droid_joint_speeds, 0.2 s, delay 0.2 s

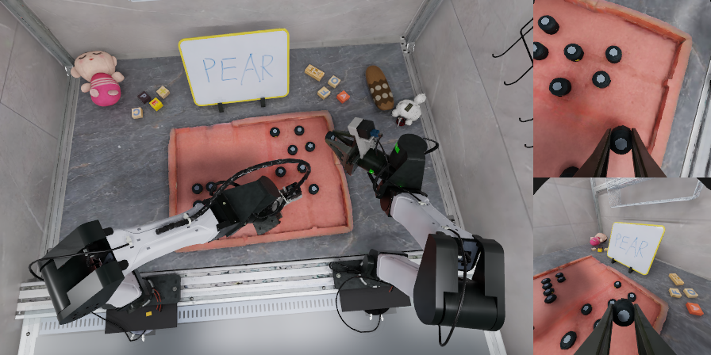R joints -10 77 23 35 -55 -15, 331 -218 158, 67 72 -19, 73 -69 -2, 28. L joints -62 99 57 -17 5 5, 179 -65 55, 16 -50 -85, -93 -36 4, 28. Camera 26 -27 827, 30 -2 -95, -8 -100 0

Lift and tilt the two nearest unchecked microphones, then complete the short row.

[0.00, 0.00, 0.00, 0.00, 0.00, 0.00, 0.81, 0.55, -0.09, -0.74, 1.68, 0.58, -0.15, 0.82]
